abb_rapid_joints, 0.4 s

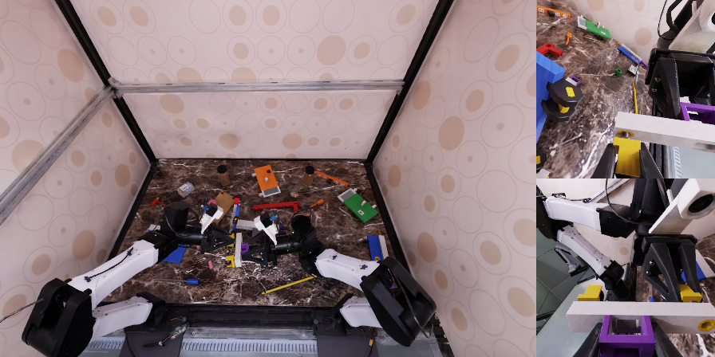R joints 39 76 26 43 -60 22, 157 8 210, -15 99 -5, 87 11 -48, 38. L joints -22 67 33 -5 59 2, 210 70 179, 7 -95 -31, -82 -24 51, 21. Camera -121 -72 885, 64 2 -77, 2 -100 -1
T_ROB_R: MoveAbsJ [38.8,76.2,26.4,42.6,-60.1,22.2], vmax, fine, tool0;
T_ROB_R: g_MoveTo 38.0;
T_ROB_L: MoveAbsJ [-21.6,67.3,33.2,-4.8,59.0,2.1], vmax, fine, tool0;
T_ROB_L: g_MoveTo 20.8;

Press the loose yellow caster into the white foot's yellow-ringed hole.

T_ROB_R: MoveAbsJ [38.8,76.3,26.3,43.6,-60.1,21.9], vmax, fine, tool0;
T_ROB_R: g_MoveTo 0.0;
T_ROB_L: MoveAbsJ [-23.5,68.4,34.2,-2.7,57.8,0.1], vmax, fine, tool0;
T_ROB_L: g_MoveTo 16.2;
